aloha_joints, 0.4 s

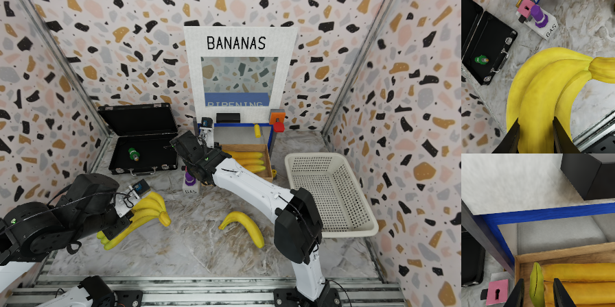R joints 49 116 106 -34 47 35, 436 0 245, 88 -12 -47, -14 -99 0, 32. L joints -37 55 69 -73 -15 19, 195 213 252, 57 -11 -82, -66 -65 -38, 31. Camera -60 -57 795, 64 -2 -77, -1 -100 1
[-0.641, 0.958, 1.208, -1.266, -0.264, 0.325, 0.32, 0.850, 2.016, 1.847, -0.601, 0.826, 0.613, 0.33]

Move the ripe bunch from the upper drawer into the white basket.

[-0.641, 0.958, 1.208, -1.266, -0.264, 0.325, 0.00, 0.852, 2.014, 1.840, -0.597, 0.821, 0.607, 0.00]
